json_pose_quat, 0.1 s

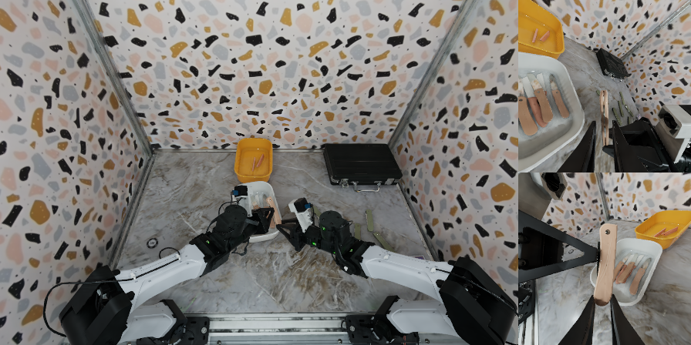R 260 -17 159, 52 78 -35, 74 -62 -28, 21. L 286 27 200, 69 -64 -33, -29 -67 68, 22. Camera -126 67 871, 65 -1 -76, -1 -100 1
{"right": {"position": [0.260, -0.017, 0.159], "rotation": [0.343, -0.776, -0.273, -0.454], "gripper": 0.021}, "left": {"position": [0.286, 0.027, 0.200], "rotation": [0.406, 0.816, 0.026, 0.410], "gripper": 0.022}}

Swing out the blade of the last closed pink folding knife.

{"right": {"gripper": 0.000}, "left": {"position": [0.286, 0.028, 0.200], "gripper": 0.020}}
